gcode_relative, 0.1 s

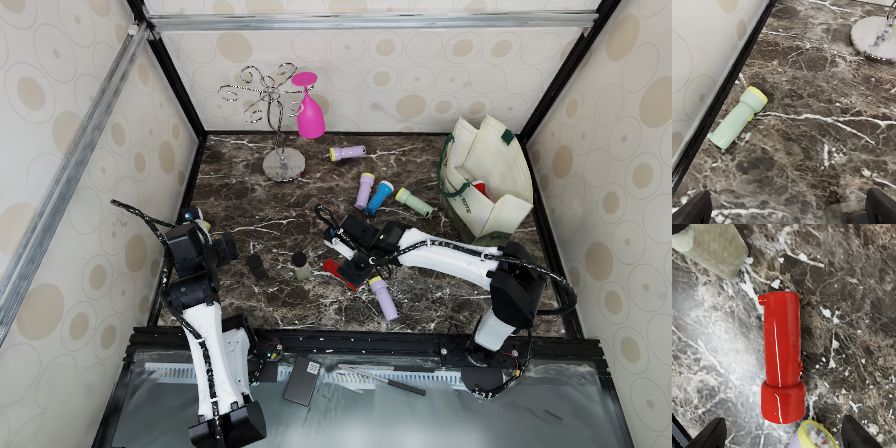R 190 25 103, 17 29 -94, 82 -57 -2, 70. L 206 377 201, 72 23 -65, 30 -95 0, 91. Camera -178 44 985, 49 3 -87, 3 -100 -2

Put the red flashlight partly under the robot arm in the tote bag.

T1 G91 G1 X0.8 Y3.0 Z-9.8 A0.0 B0.0 C0.0 S70.2
T2 G91 G1 X0.0 Y0.0 Z0.0 A0.0 B0.0 C0.0 S92.2
